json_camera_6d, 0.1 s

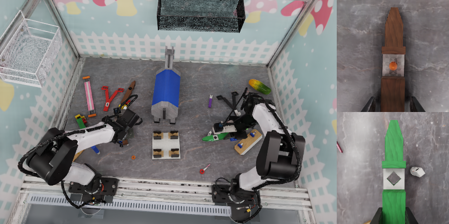R 255 104 933, -42 49 76, -18 -87 46, 24. L -218 102 1001, -14 10 98, 97 -21 16, 39. Camera 944, 1 -49 -87
{"right": {"position": [0.255, 0.104, 0.933], "rotation": [-0.887, -0.058, -0.458, -0.182, -0.869, 0.461], "gripper": 0.024}, "left": {"position": [-0.218, 0.102, 1.001], "rotation": [-0.221, -0.973, 0.071, 0.965, -0.208, 0.158], "gripper": 0.039}}

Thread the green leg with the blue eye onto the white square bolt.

{"right": {"position": [0.256, 0.101, 0.934], "rotation": [-0.885, -0.061, -0.462, -0.176, -0.875, 0.452], "gripper": 0.000}, "left": {"position": [-0.218, 0.102, 1.001], "rotation": [-0.222, -0.973, 0.071, 0.965, -0.208, 0.157], "gripper": 0.039}}
